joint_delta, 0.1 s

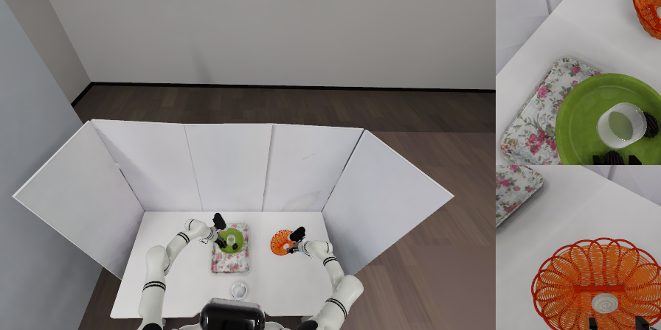R joints 37 80 -123 -50 -93 -47 142, 467 -319 77, 37 22 -90, 59 -81 4, 46. L joints -69 -97 134 36 87 57 -140, 476 74 114, 18 -33 -93, -87 -50 1, 34. Camera -51 -27 1339, 67 -2 -74, 0 -100 3

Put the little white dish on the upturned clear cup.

R500500500500500500500501 L506538502560503515464499
